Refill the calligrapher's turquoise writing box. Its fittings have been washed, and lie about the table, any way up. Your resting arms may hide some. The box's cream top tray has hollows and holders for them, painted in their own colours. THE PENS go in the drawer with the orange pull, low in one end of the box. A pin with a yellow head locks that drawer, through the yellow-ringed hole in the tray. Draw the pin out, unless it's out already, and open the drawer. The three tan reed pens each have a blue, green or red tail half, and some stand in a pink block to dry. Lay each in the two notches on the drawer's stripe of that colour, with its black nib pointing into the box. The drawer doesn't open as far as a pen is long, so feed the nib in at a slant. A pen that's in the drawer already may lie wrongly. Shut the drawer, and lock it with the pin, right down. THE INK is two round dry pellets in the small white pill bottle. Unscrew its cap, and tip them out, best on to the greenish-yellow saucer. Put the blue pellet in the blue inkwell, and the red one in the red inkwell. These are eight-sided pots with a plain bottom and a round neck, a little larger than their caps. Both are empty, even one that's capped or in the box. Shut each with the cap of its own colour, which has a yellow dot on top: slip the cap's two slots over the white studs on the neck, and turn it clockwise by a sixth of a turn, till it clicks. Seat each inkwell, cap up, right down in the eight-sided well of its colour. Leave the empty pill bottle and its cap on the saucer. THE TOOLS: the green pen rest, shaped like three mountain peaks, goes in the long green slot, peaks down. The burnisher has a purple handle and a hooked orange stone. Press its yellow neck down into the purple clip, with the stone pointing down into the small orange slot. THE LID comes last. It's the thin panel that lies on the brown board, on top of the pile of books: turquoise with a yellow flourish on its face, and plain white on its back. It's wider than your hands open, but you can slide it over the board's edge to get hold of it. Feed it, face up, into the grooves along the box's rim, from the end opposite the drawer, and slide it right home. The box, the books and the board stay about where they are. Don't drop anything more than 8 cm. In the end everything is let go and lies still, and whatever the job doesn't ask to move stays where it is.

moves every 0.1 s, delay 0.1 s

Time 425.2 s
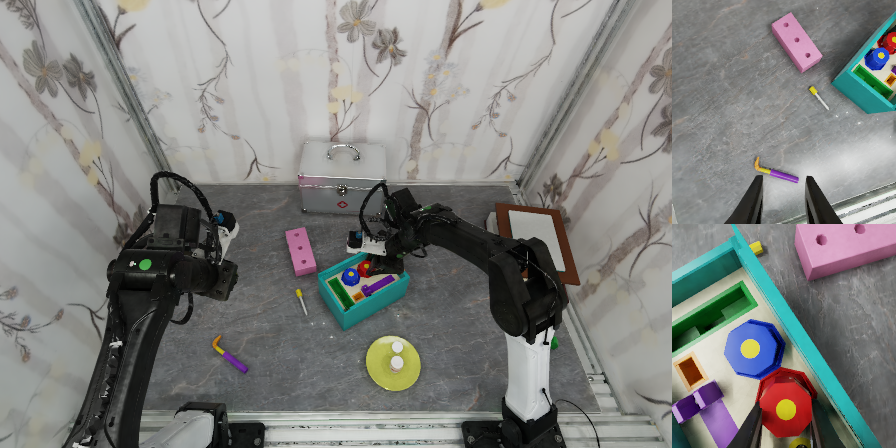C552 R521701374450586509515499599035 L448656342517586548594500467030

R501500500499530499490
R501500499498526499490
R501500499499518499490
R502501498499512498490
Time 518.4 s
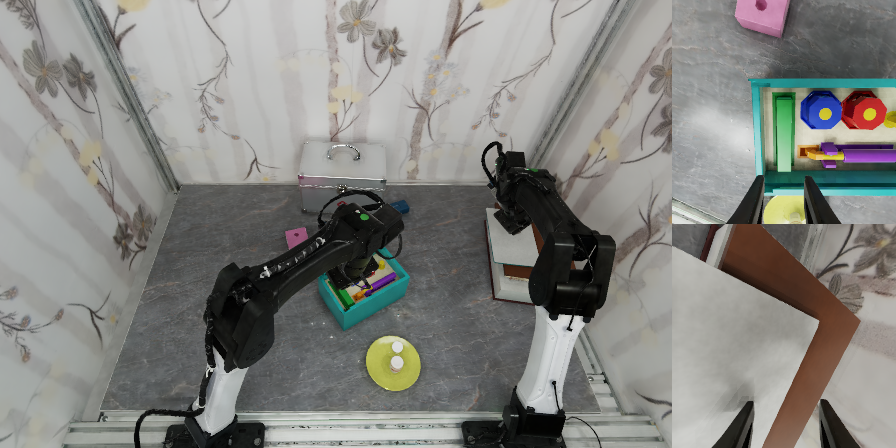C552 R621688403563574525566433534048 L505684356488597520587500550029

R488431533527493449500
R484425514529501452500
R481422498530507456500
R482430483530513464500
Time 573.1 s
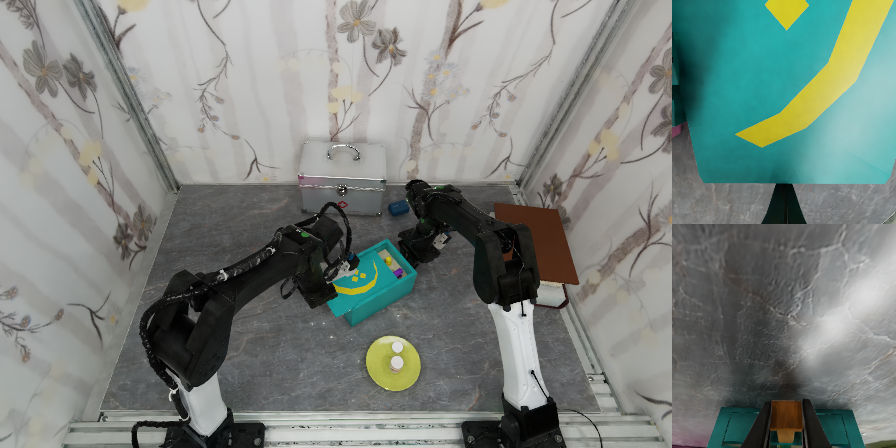C552 R549716386478597487552501415023 L491698352514599507550499413000

R491500494 L503500501
R491500495 L505500503
R491500495 L505500503
R491500495 L506499503
R491500495 L507499502
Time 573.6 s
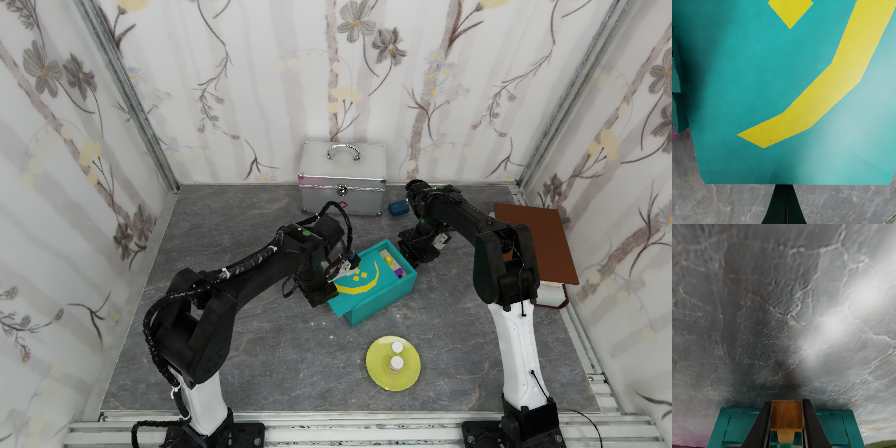C552 R549716386478597487552501415023 L491699353513599507550499413000

R491500495 L508499502
R491500495 L508499503
R491500495 L506499501
R491500495 L504500500
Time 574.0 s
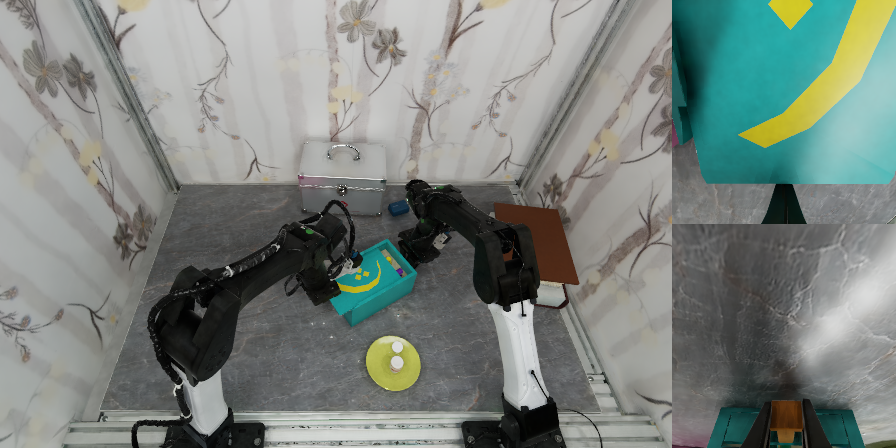C552 R549716386478597487552501415023 L493698354513599507550499413000

R491500495 L503500499
R491500495 L503500499
R491500495 L503500499
R491500495 L503500499
R491500495
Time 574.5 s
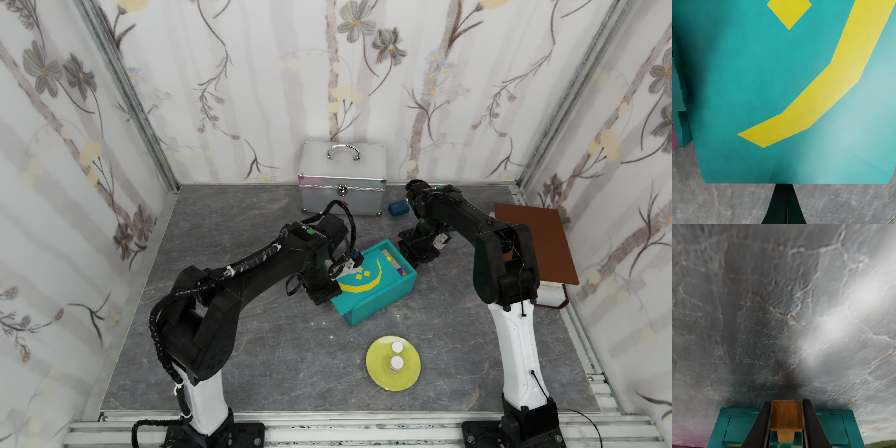C552 R549716386478597487552501415023 L493698353513599507550499413000

R491500495
R491500495
R491500494
R491500495
R491501494
R491500495
R490500493 L501499501
R488500492498502501490 L501500502
R486500491498502501490 L502500502
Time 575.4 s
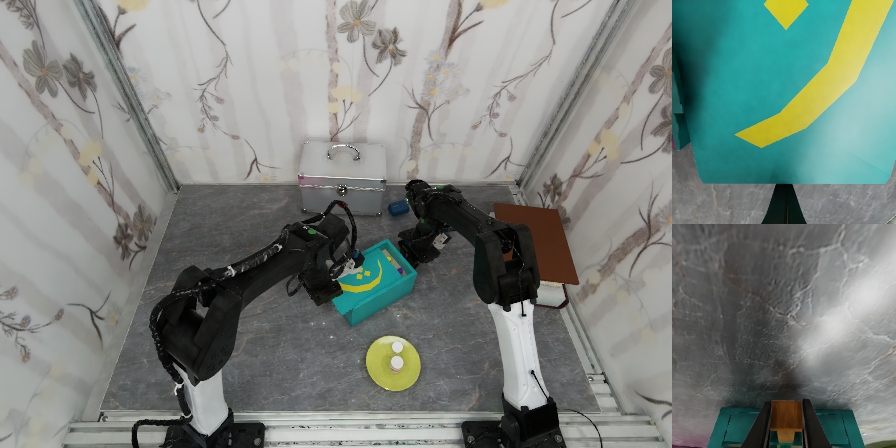C552 R549716386478597487552501414023 L494698354513599507550499413000

R485500490498502501490 L502500501
R483500490498502501490
R482500489497502502490 L502500501
R480500488497501502490
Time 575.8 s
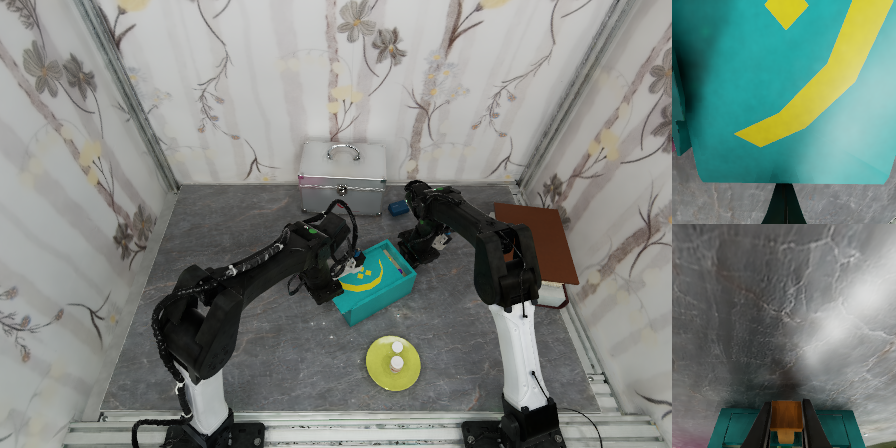C552 R549716385479597489550500413023 L494698354513599507550499413000

R479500488497501503490
R479500488497501503490
R480500489497500503490
R481500489497500504490
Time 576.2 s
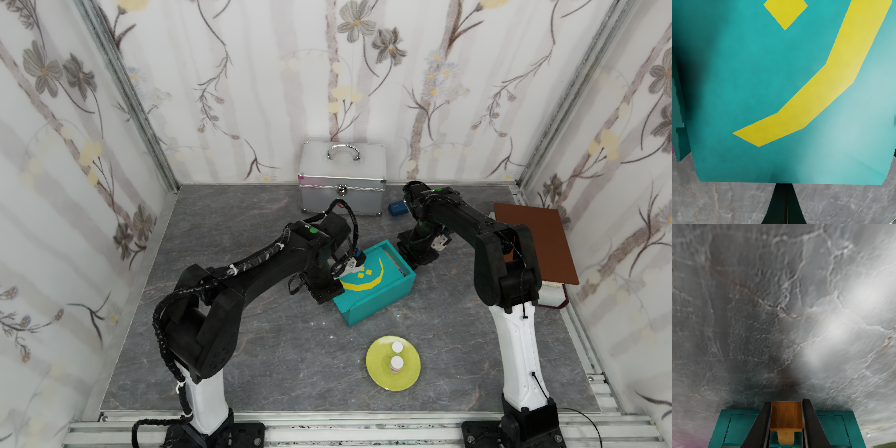C552 R549716385480597489549500413023 L494698354514599507550499413000

R481500490497499504490
R481500490496499504490
R481500490496499504490
R481500490497499504490
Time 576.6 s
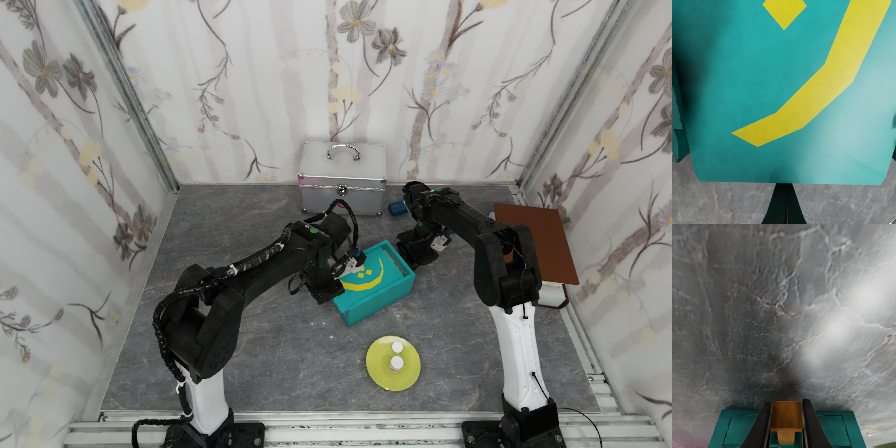C552 R548716385480598489548500412023 L494698354513599507550499413000

R481500490497499504490
R481500490496499504490
R481500490496499504490
R481500490496499504490
R481500490496499504490
R481500490496499504490
R500500500500500500490
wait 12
R498500499 L502500501
R496500498 L505500503
R495500497 L507500504
R493500496 L508499504
R493500496 L507499504
R494500496 L507499504
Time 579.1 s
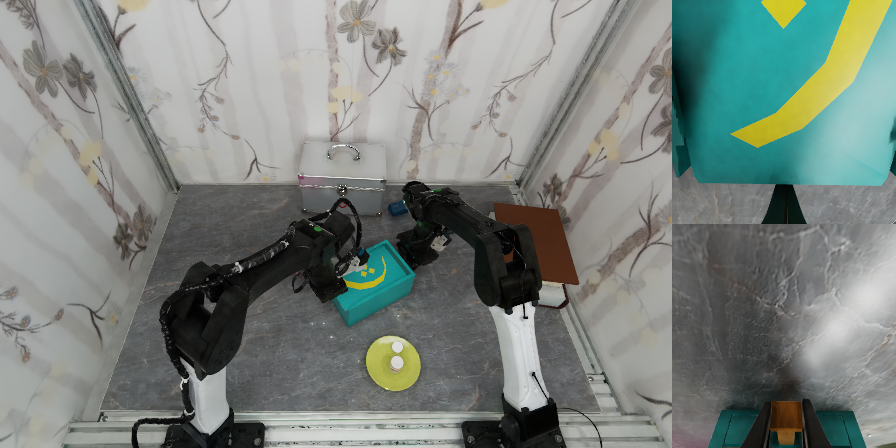C552 R548716385481598490548500412023 L497699356513599507550499413000

R493500496 L507500504
R493500496 L507500504
R493500496 L504500503
R494500496 L503499503
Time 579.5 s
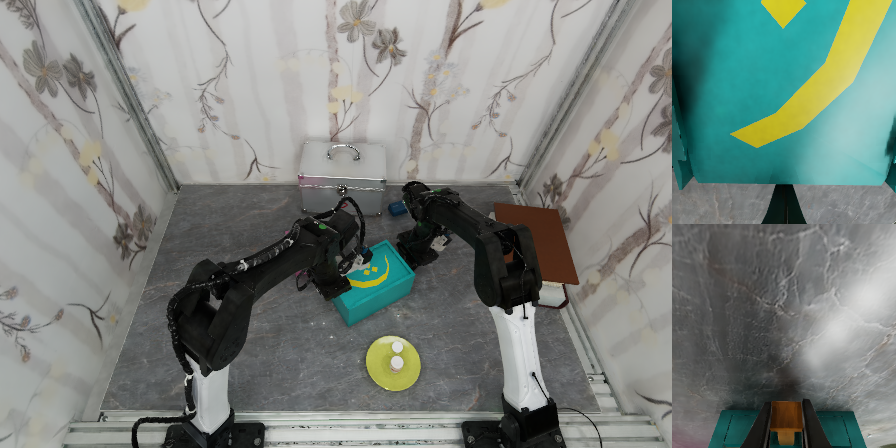C552 R549716385481598490548500412023 L498699356513599506550499413000

R493500496 L504499503
R493500496 L504499503
R493500496 L504499503
R494500496 L504499503
R494500496 L503499503
R493500496 L503499503
R493500496 L503499503
R493500496 L503499503
R493500496 L503499503
R494500496 L503499503
R494500496 L503499503
R493500496 L501497501
R493500496 L499494500
R493500496 L493487497
R493500496 L487479494
R491500495 L479466493502498498500
R489500494 L471453491502496497500
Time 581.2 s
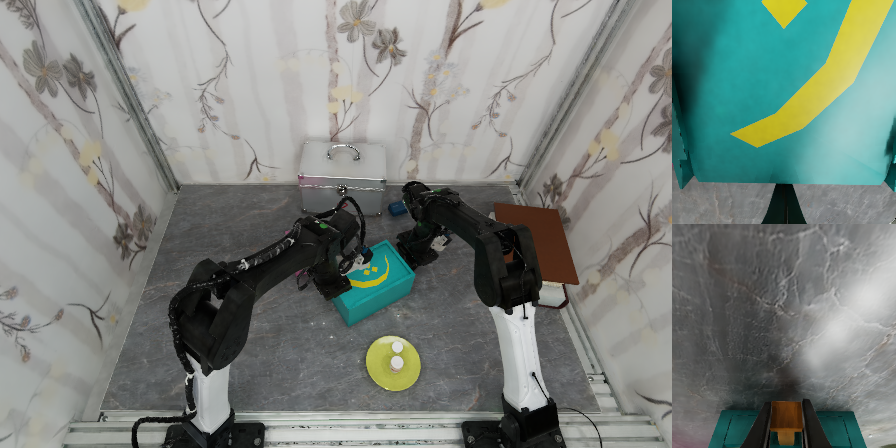C552 R549716385481598490548500412023 L498697356513599507550500413000

R488500494 L455443490503490496540
R486500493 L441440491503484495540
R484500492498499503490 L426441486504477494540
R482500491498499503490 L418445480505472492522
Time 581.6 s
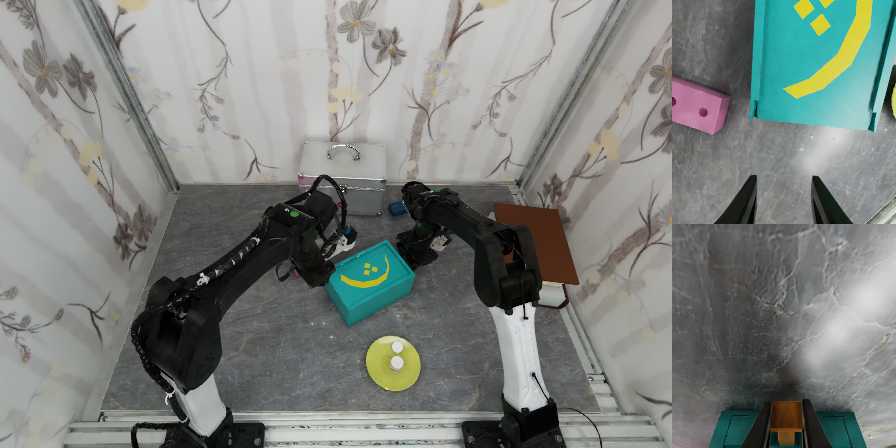C552 R548716385482598491548500412023 L486678359521596520562503421046

R480500490498499504490 L414452467505468491515
R479500490498499504490 L415459458505466490500
R480500490497499504490 L427469452505469491500
R482500491497498505490 L438477451505471491500
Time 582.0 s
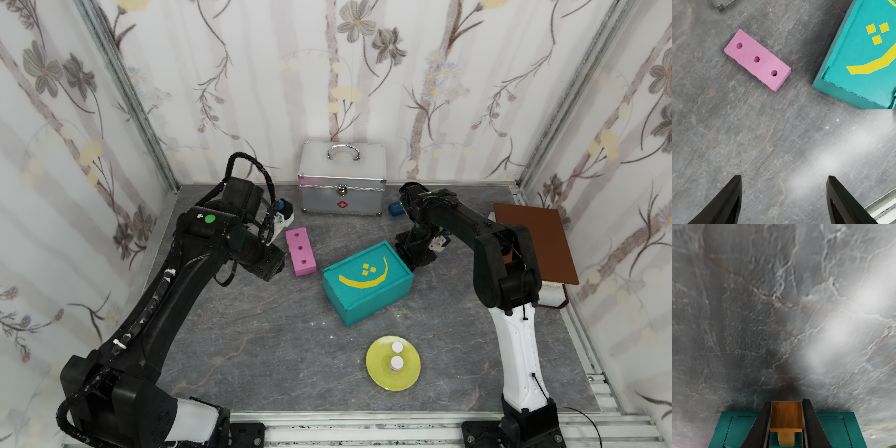C552 R547716384483598491547500412023 L459659354521588543585505448060

R483500492497498505490 L458490457501479493500
R484500492497498505490 L471500464498484495500
R484500492497498505490 L486508475495491497500
R485500492497498505490 L492514480493495498500
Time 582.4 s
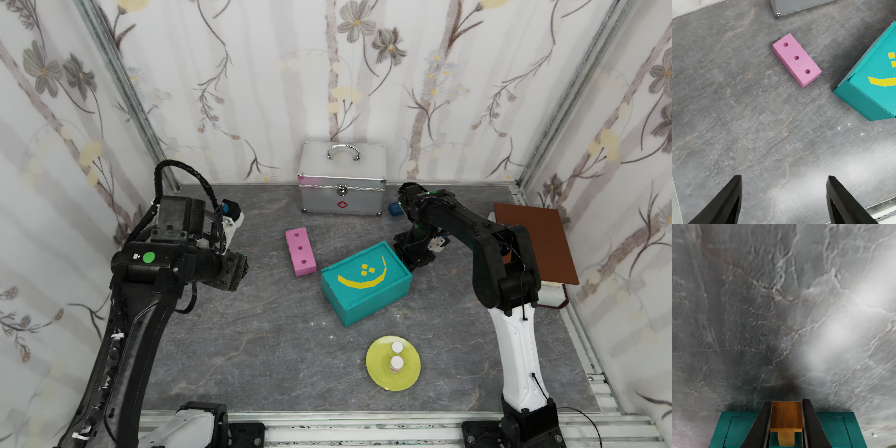C552 R547716384483598491547500412023 L449653346517583554594503465060

R485500492497498505490 L495513483493497499500
R484500492497498505490 L495512484493498499500
R485500492497498505490 L495511484494498500500
R485500492497498505490 L495511484494498500500
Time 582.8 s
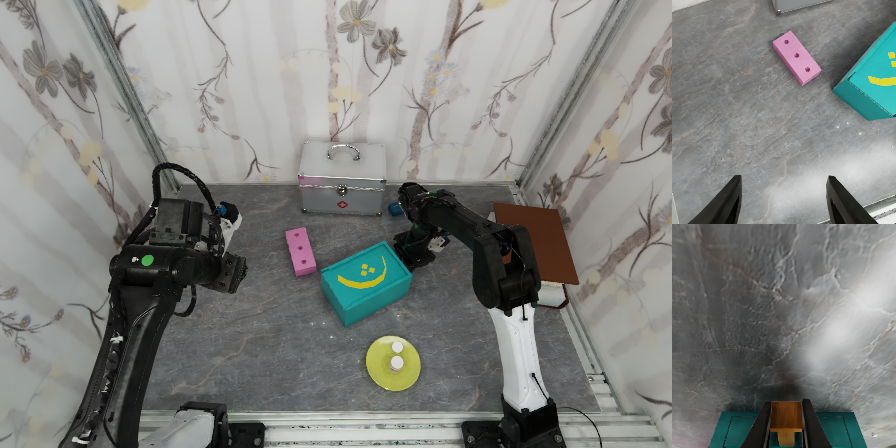C552 R547716384483598491547500412023 L449654345518583552594501466060

R485500492497498505490 L496509486495498500500
R484500492497498505490 L497505490497499500500
R485500492497498505490 L498502495
R485500492497498505490 L499502498
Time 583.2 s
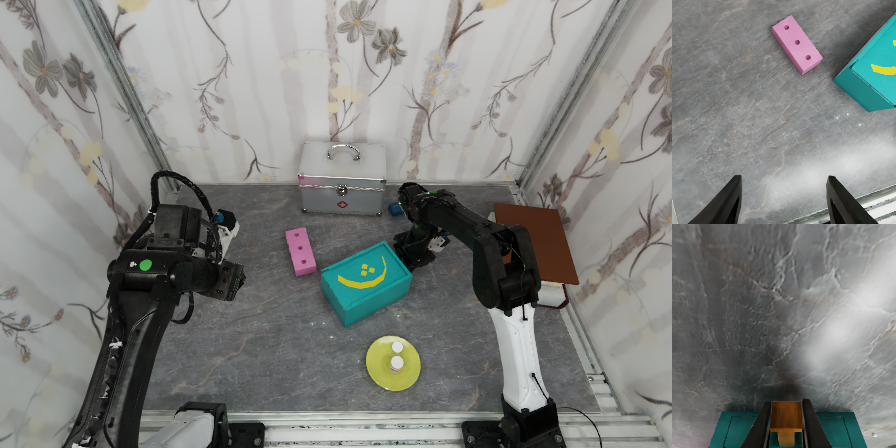C552 R547716384483598491547500412023 L448656342517586549595500467060

R484500492497498505490
R485500492497498505490
R484500492497498505490
R485500492497498505490
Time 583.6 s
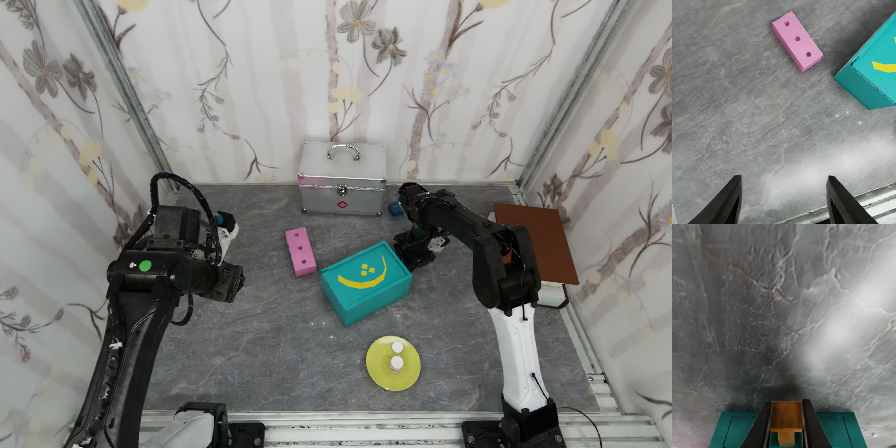C552 R547716384483598491547500412023 L448656342517586548595500467060

R485500492497498505490
R485500492497498505490
R484500492497498505490
R484500492497498505490
R485500492497498505490
R485500492497498505516
R484500492497498505516
R484500492497498505514
R495499499
hold
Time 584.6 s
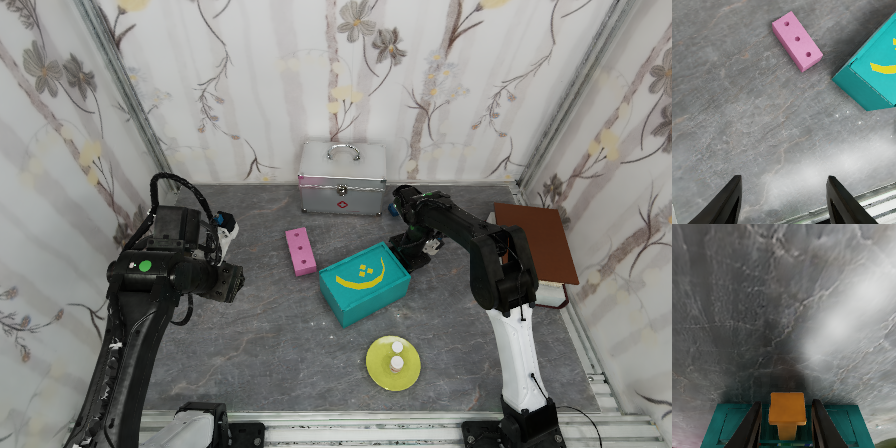C552 R543716382480597489548500412037 L448656342517586548594500467060

hold
R507499504500499500462
R514499508501499499462
R514499508502500498478
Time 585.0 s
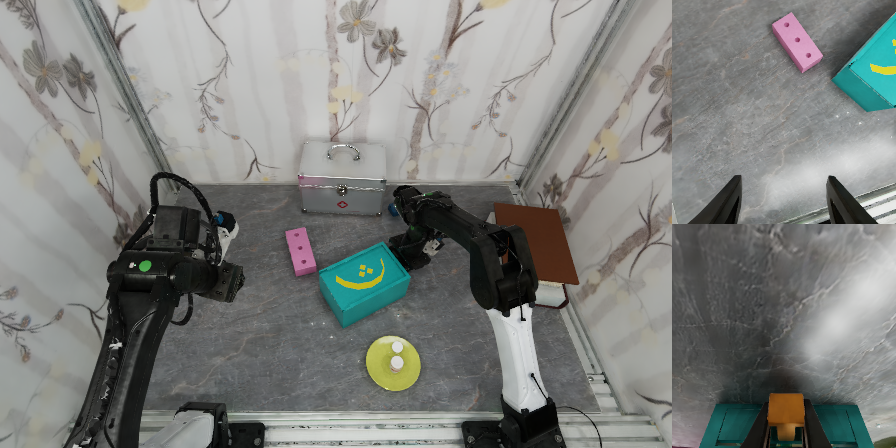C552 R543716382479597488548500412023 L448656342517586549594500467060

R514499508502500498477
R513499508502500498515
R513499508502500498515
R513499508502500498514
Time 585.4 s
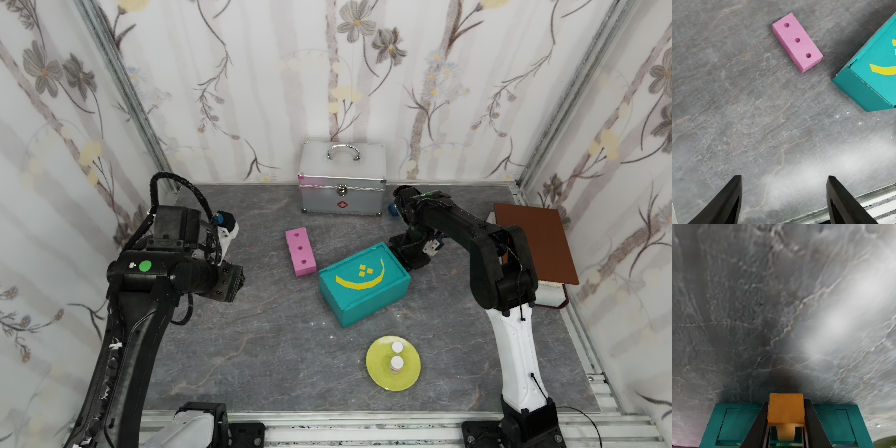C552 R542717382477597487548500413037 L448656342517586549594500467060

R515498509502500497500
R513498508503500496500
R512498507503501496500
R510496504502501497500
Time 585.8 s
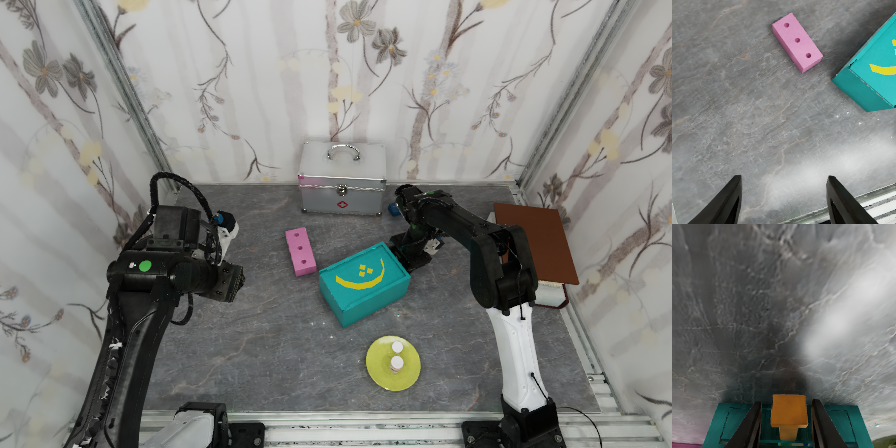C552 R544716383478597488549500413037 L448656342517586549594500467060

R507493503501500497500
R506483503
R506474504
R509464503502499499500
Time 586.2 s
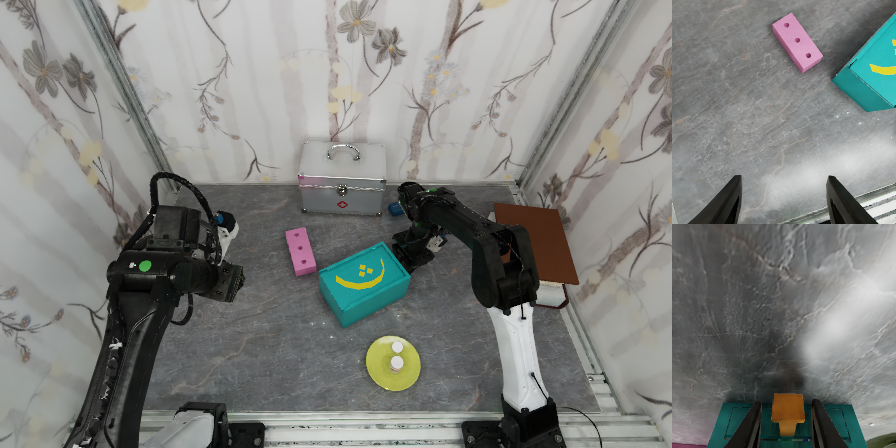C552 R545713384479597489549501413037 L448656342517586549594500467060

R512458500
R517445494505492500523
R521432491510485501523
R528419480519473502512
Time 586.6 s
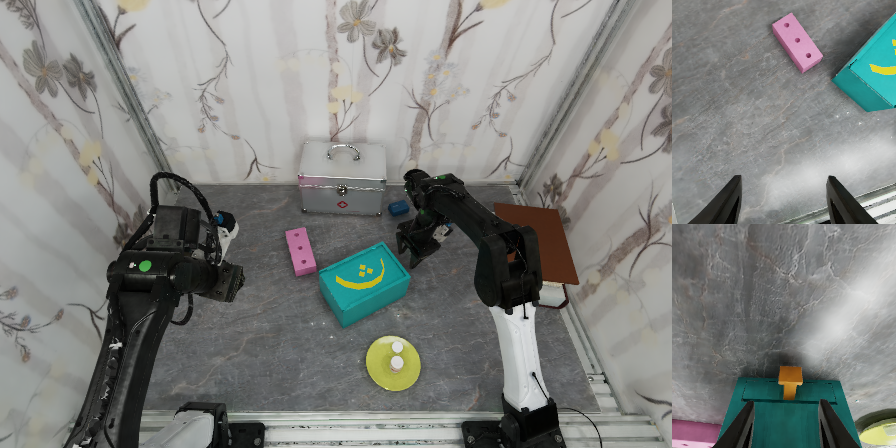C552 R550700384479597491556505417059 L448656342517586549594500467060

R533409473526464502500
R538412461531456499500
R539420457534452497500
R538436452535449492500
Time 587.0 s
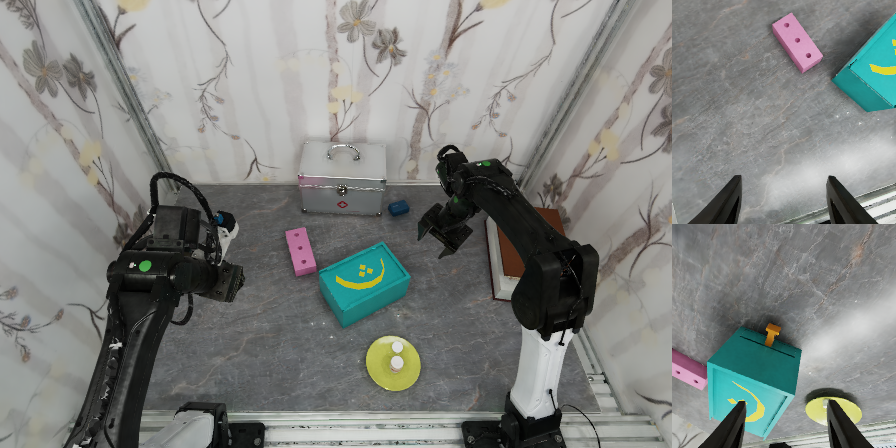C552 R562672371477597510582525449059 L448656342517586549594500467060

R536446452536448489500
R533458451537448485500
R530464452538449482500
R525474458535455481500
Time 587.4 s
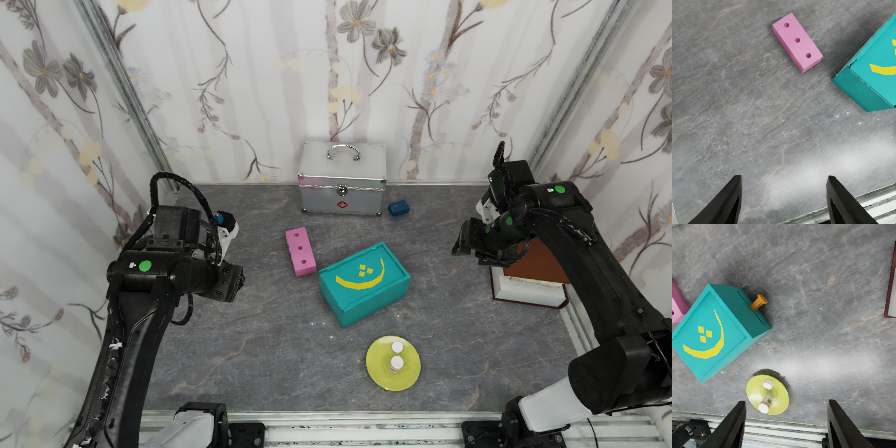C552 R572661353478594527597524495059 L448656342517586549594500467060

R520480467531460481500
R513488482524470484500
R508494492518478487500
R503497501513487492500
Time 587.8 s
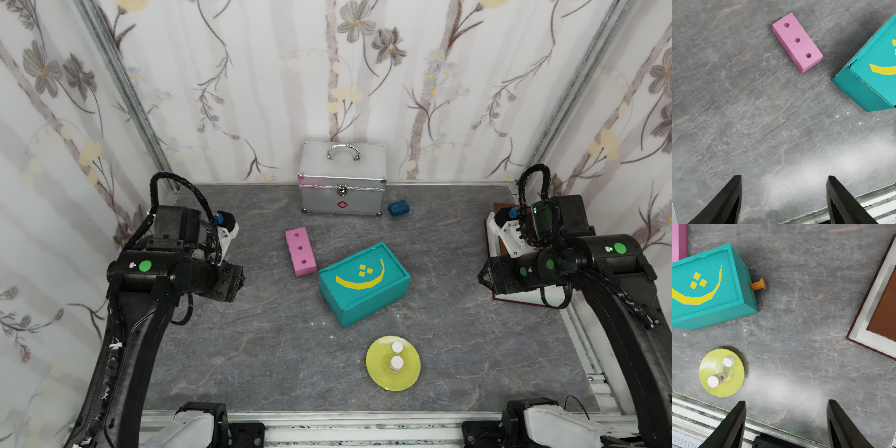C552 R577657341481589541594505532059 L448656342517586549594500467060

R501497506510493496500
R500495508508497498500
R500494508507498500500
R500494507507499500500
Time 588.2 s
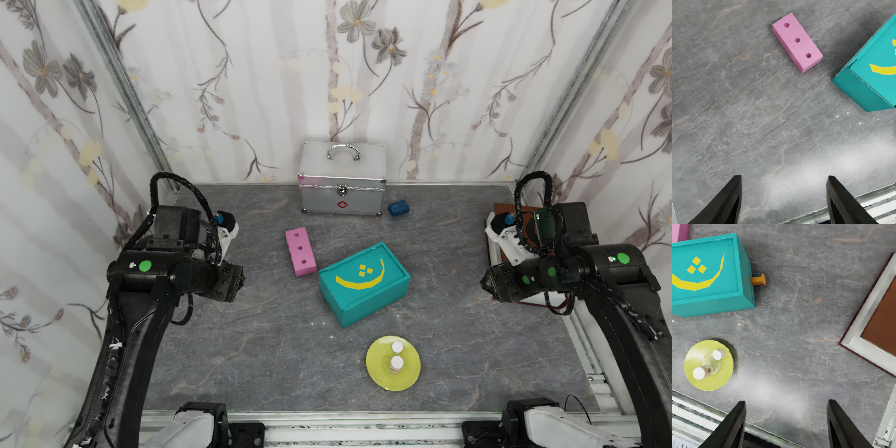C552 R578657341481589543593502537059 L448656342517586549594500467060

R499494507507500501500
R498494506506500501500
R499496504504500501500
R499497503
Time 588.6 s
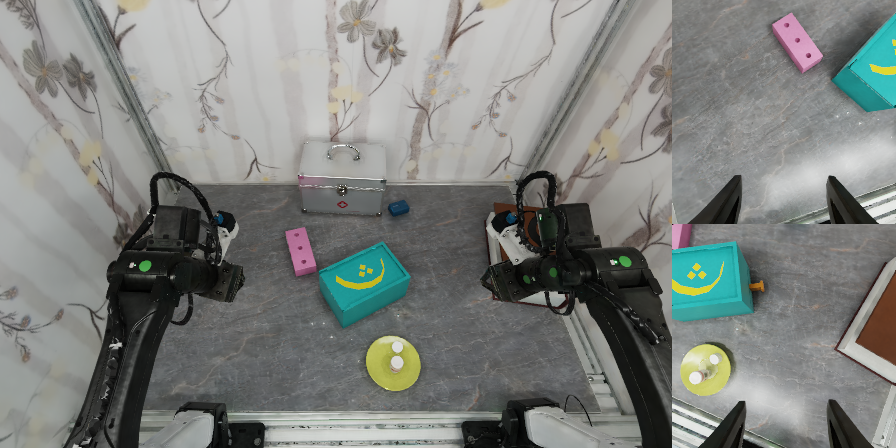C552 R578656342481586547593500537059 L448656342517586549594500467060

hold
hold
hold
hold
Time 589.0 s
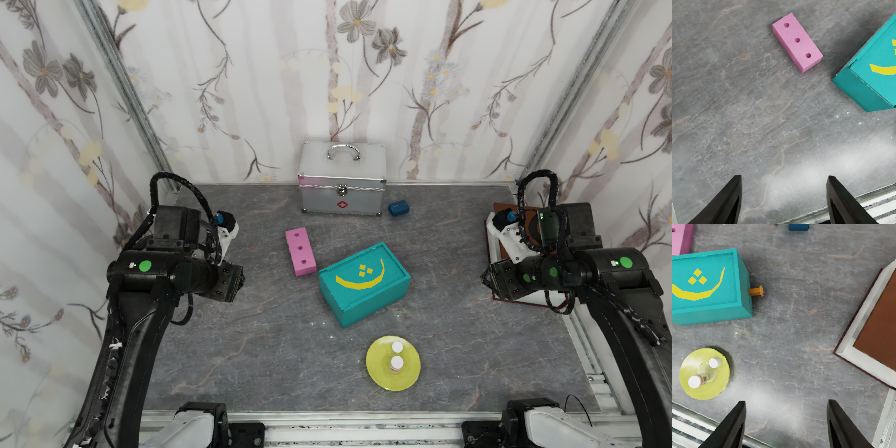C552 R578655343481586548593500537059 L448656342517586549594500467060

hold
hold
hold
hold
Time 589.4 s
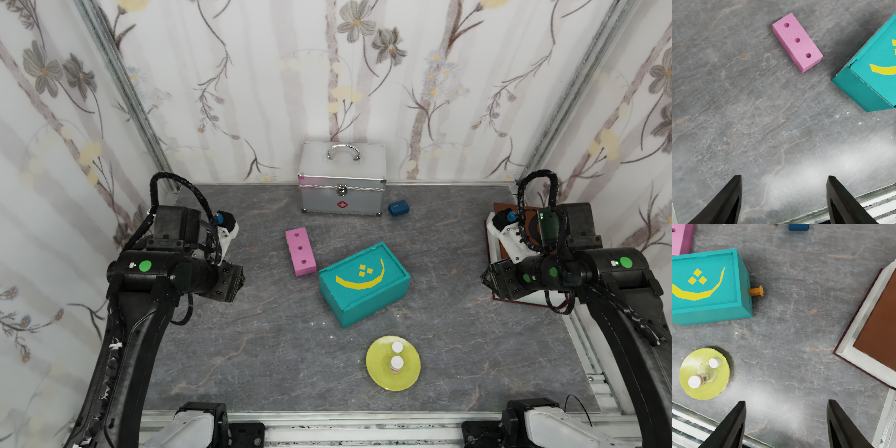C552 R578655343481586548593500537059 L448656342517586549594500467060

hold
hold
hold
hold
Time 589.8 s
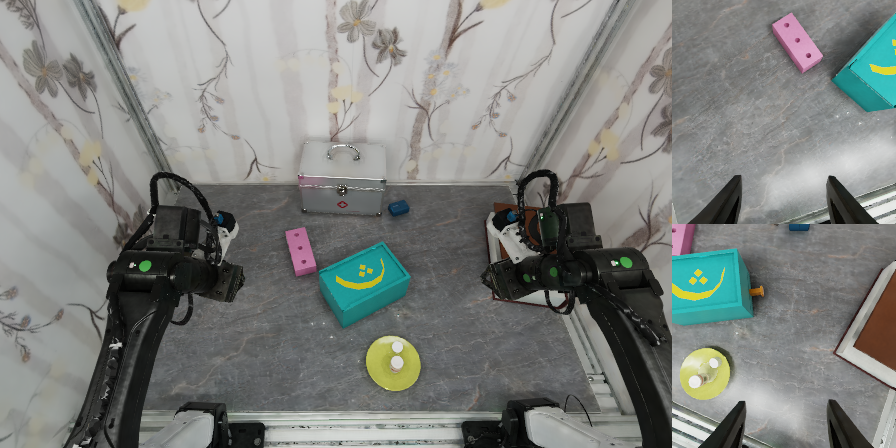C552 R578655343481586548593500537059 L448656342517586549594500467060

hold
hold
hold
hold
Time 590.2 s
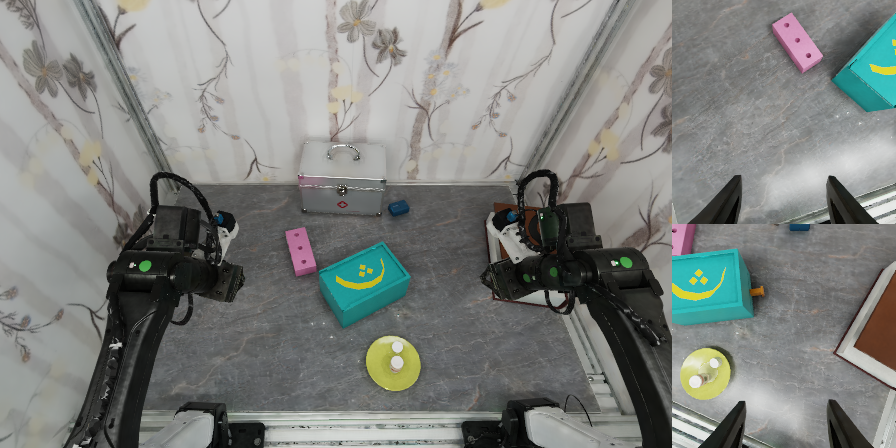C552 R578655343481586548593500537059 L448656342517586549594500467060

done
